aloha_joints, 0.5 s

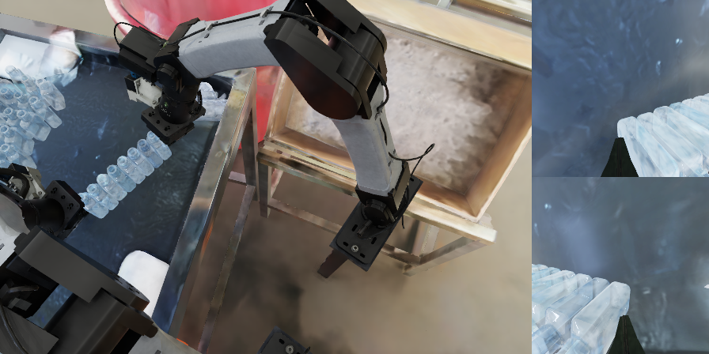R joints 10 116 79 -39 -18 16, 407 -67 38, 17 34 -93, -4 -94 -35, 0. L joints 1 128 96 -54 24 8, 441 133 32, 8 -40 -91, -14 -91 39, 0. Camera 44 108 732, 22 -30 -93, -81 -59 0
[0.023, 2.236, 1.678, -0.939, 0.412, 0.133, 0.00, 0.175, 2.025, 1.375, -0.684, -0.312, 0.283, 0.00]

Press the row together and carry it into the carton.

[-0.007, 2.174, 1.667, -0.935, 0.400, 0.103, 0.00, 0.195, 2.014, 1.426, -0.697, -0.312, 0.311, 0.00]
